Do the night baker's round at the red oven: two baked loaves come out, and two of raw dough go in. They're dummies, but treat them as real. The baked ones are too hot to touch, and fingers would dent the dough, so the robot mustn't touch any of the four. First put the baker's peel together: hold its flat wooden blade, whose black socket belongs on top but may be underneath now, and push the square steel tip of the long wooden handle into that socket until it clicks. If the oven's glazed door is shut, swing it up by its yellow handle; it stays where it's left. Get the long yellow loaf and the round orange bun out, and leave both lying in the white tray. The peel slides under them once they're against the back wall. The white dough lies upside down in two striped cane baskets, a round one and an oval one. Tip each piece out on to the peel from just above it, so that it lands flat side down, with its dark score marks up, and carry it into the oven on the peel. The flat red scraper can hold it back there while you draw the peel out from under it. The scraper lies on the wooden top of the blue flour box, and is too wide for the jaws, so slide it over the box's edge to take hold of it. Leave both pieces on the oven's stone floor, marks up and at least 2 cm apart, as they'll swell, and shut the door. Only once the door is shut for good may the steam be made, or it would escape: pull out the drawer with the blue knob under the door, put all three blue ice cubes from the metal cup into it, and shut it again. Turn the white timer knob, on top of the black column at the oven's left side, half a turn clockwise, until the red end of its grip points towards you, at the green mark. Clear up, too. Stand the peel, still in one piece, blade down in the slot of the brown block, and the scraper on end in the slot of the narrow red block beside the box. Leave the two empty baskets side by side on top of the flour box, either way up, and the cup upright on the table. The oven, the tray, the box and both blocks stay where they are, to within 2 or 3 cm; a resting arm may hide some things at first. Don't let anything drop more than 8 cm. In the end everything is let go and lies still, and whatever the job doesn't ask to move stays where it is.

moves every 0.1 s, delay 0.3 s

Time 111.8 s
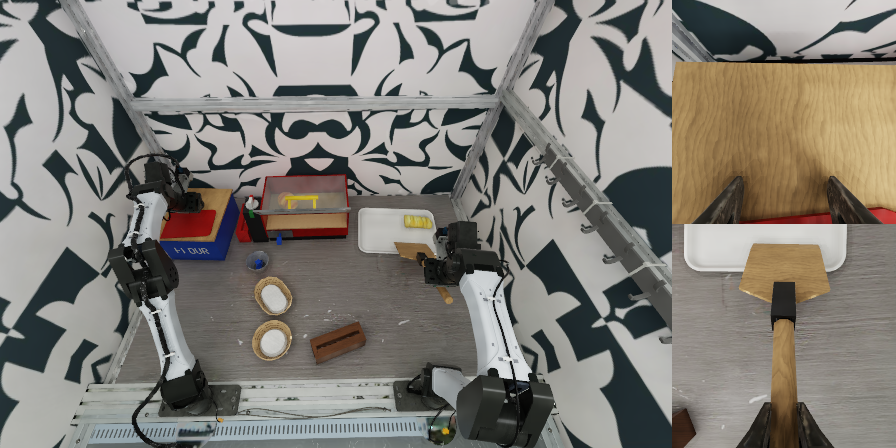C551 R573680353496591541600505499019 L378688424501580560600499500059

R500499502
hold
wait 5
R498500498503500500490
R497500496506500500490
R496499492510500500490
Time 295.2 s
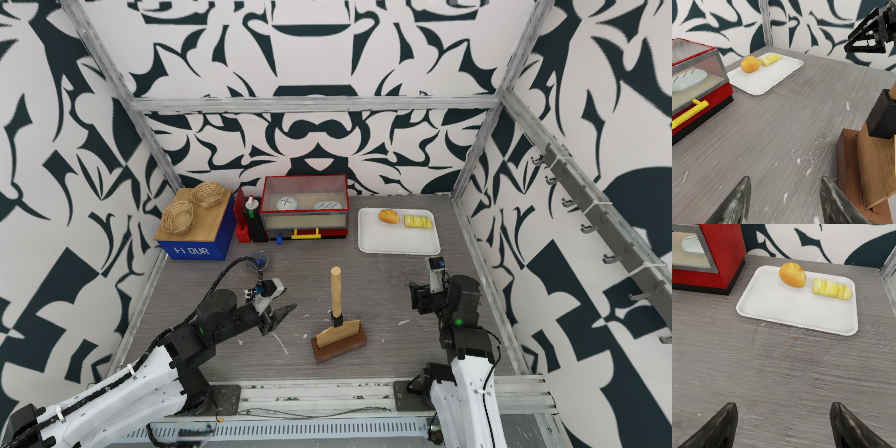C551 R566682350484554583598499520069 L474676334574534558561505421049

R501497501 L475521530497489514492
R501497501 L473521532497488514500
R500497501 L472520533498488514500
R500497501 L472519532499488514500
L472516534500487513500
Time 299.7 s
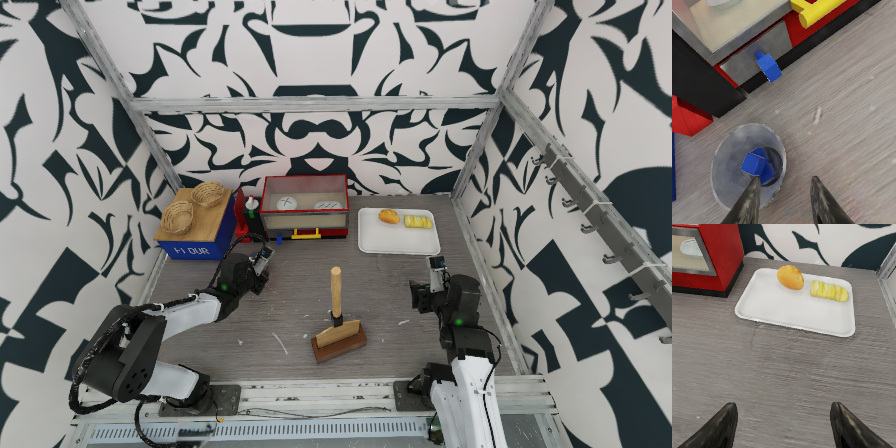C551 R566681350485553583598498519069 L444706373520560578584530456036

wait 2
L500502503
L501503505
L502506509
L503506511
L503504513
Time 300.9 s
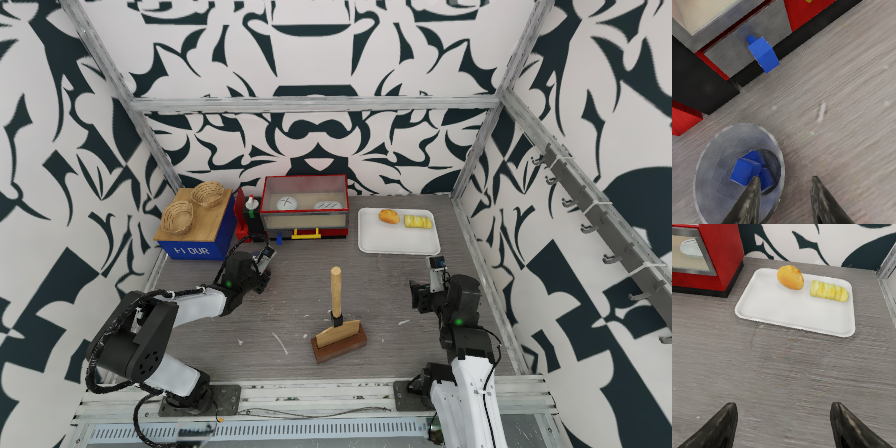C551 R566681350485553583598498519069 L444711376518563575584530455036

L502499507503501499500
L502498506503501499500
L502496505503500499500
L503495504503500499500
L503495503503500499500
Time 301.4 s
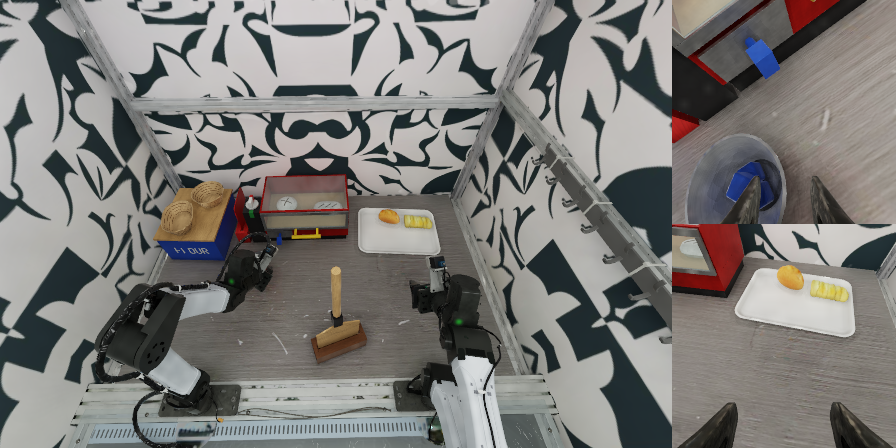C551 R566681350485553583598498519069 L445712379518563576584530455036

L503496503
L503496503
L503497503
L503497502
L503497502
L503497502
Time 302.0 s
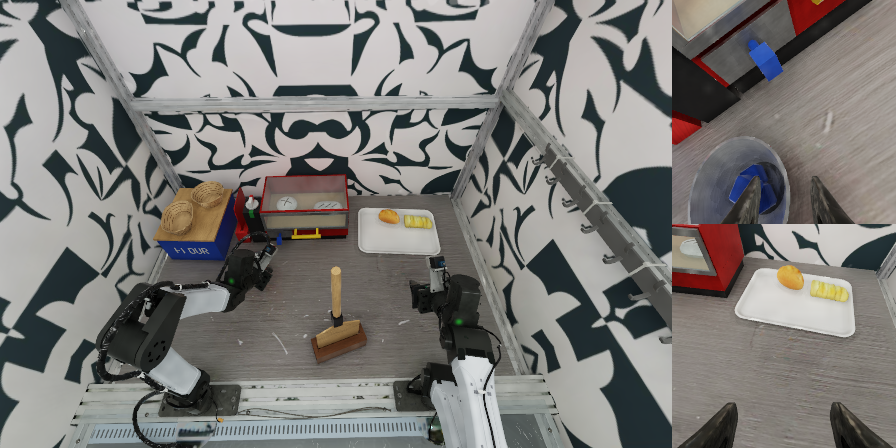C551 R566681350485553583598498519069 L445712379518562576584530456036

L503497502
L503497502
L502498502
L501499501
hold
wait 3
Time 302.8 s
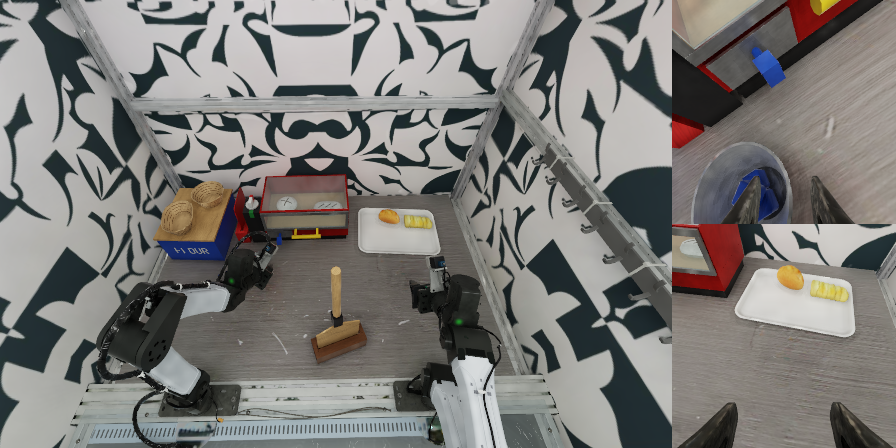C551 R566681350485553583598498519069 L445711380518561577584531456036

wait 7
L500501499499500500464
L500501499499500500464
L500501499499500500484
L500502498499500500494
L500501498499500500494
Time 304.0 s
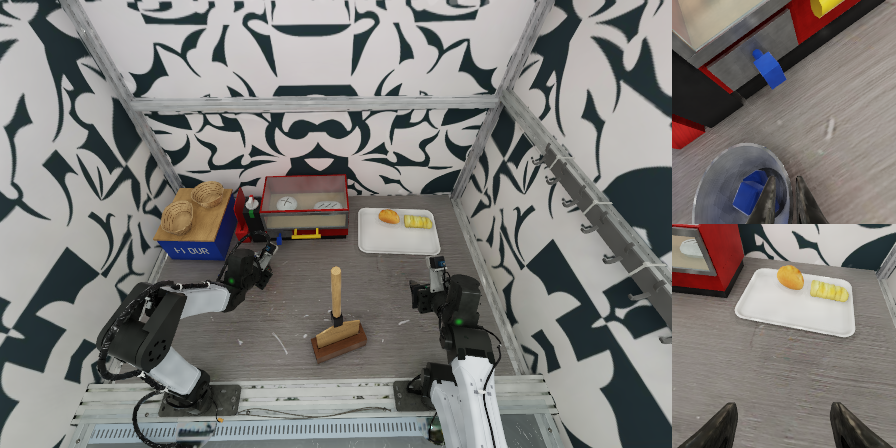C551 R566681350485553583598498519069 L445711380518560578584531456011

L500502498499500500494
L500502498
L499502499
L499500498
L500499498
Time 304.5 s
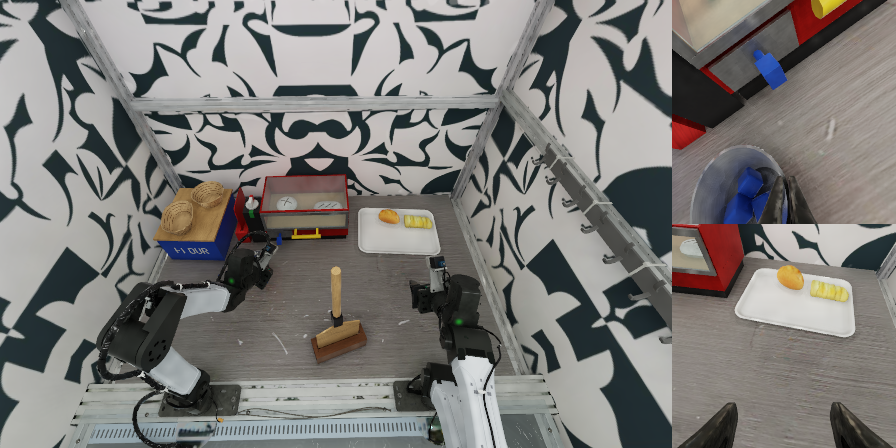C551 R566681350485553583598498519069 L445711381518560578584531456006

L500490498
L500482498
L498470497
L498458498
L491459496
L487468493503501499494
L484483490
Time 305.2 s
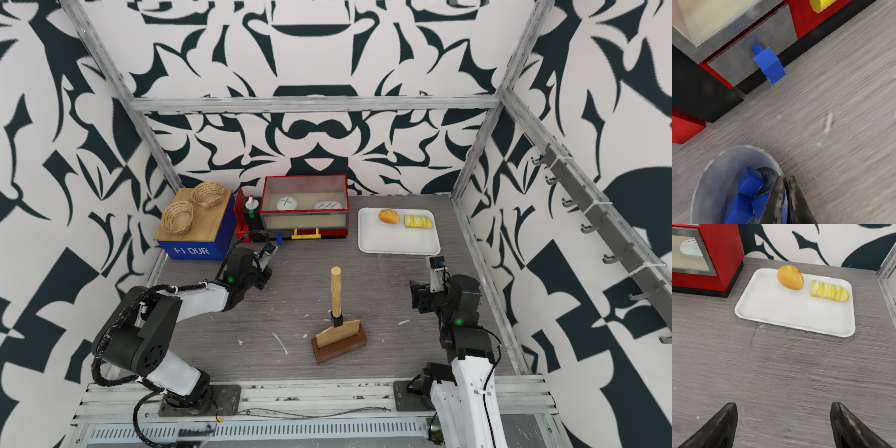C551 R566681350485553583598498519069 L444709379517563576584531455006

L486494489
L490501488
L492501489
L494497492
L495494494502502499494
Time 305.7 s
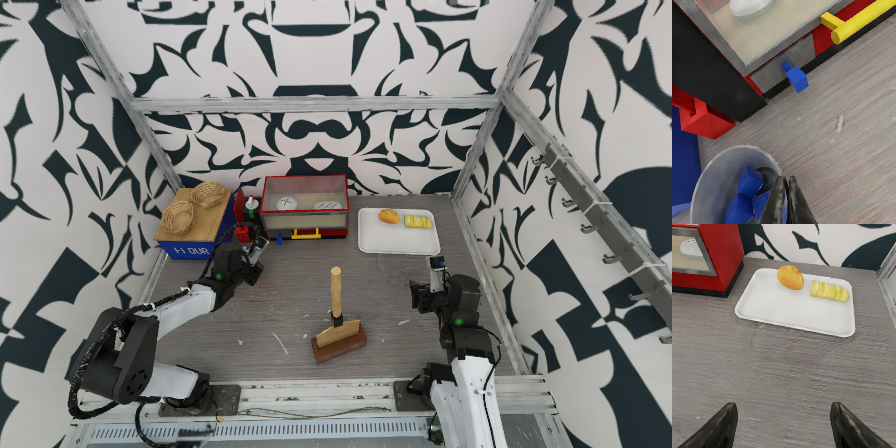C551 R566681350485553583598498519069 L439701377517561577585531457006

L495492495503502499494
L497492496503502499494
L497493496503502499494
L498492497503502499494
L499491498504502499494
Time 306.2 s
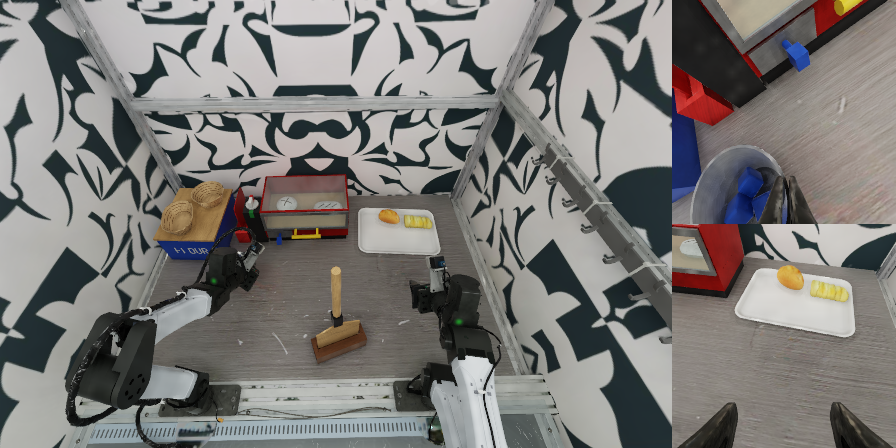C551 R566681350485553583598498519069 L436704374517563576585530457006

L500490499504502499494
L501489500504502499494
L501488501504502499494
L501488502504502499494
L501488502504502499494
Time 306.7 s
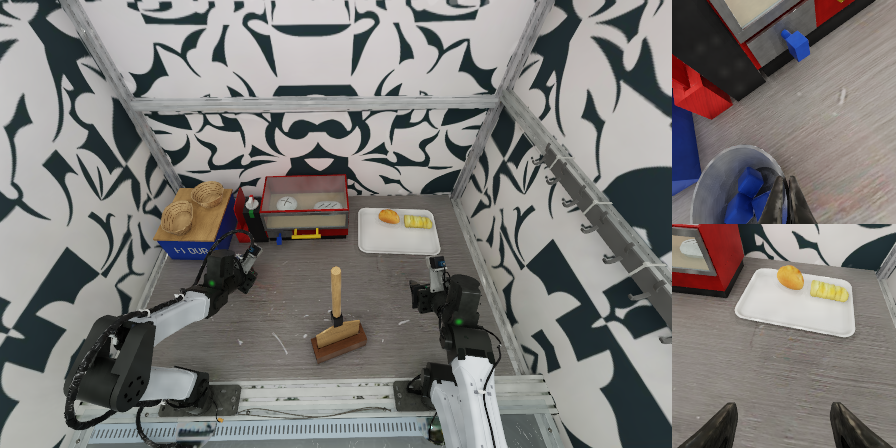C551 R566681350485553583598498519069 L435705373517564575585530456006

L501488502504502499494
L501488501504501499494
L501488501504501499494
L501488502504501499494
L501488502504501499494
L501488501504501499494
L501488502504501499494
L501488501504501499494
L501488502504501499494
L501488501504501499494
L501488502504501499494
L501488502504501499494
L501488502504501499494
L501488501504501499494
L501488502504501499494
L501490501504501499494
L501492501503501499494
L501492501503501499494
L501493501503501499494
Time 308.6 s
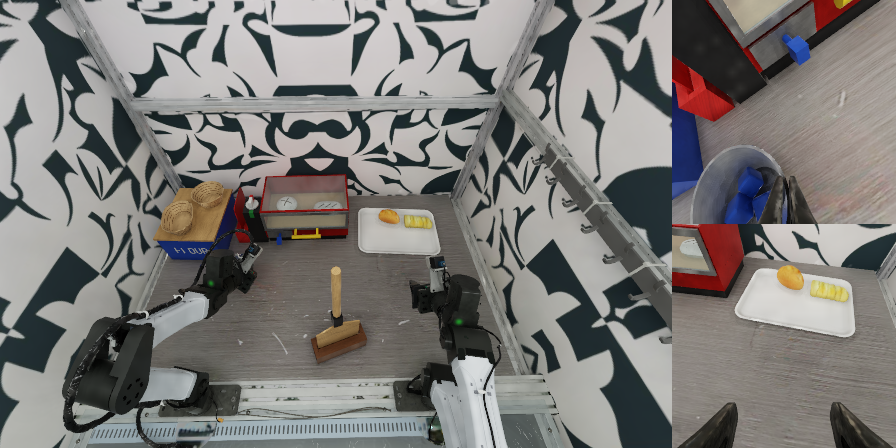C551 R566681350485553583598498519069 L435704373517563576585530456006

L501493501503501499494
L501493501503501499494
L501493501503501499494
L501493501503501499494
L501493501503501499494
L501494501
L501497501
hold
L500501501
L500503501
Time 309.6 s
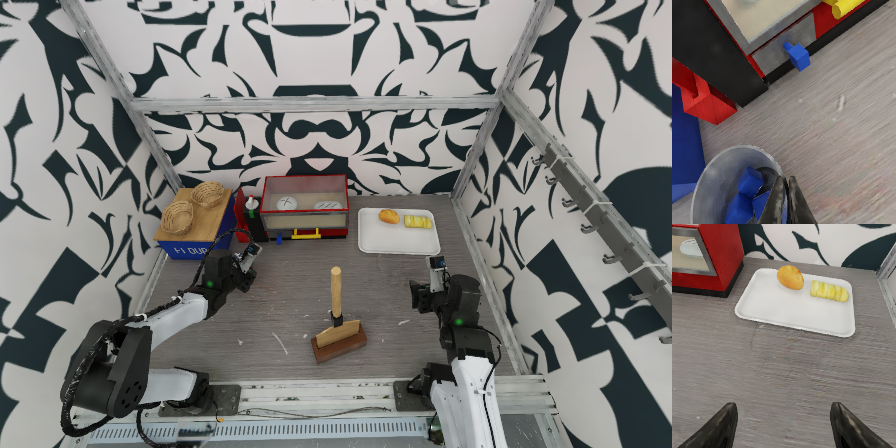C551 R566681350485553583598498519069 L435702373518561577585531456006

L500509501
L500514501
L500518501
L500519501
L500516502
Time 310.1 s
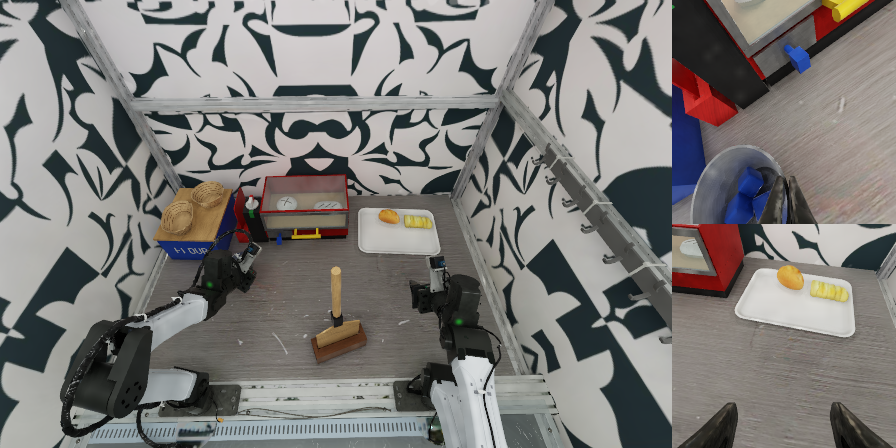C551 R566681350485553583598498519069 L435702373518560578585531456006

L501511503
L501510503
L501510502
L500512501
L500512500
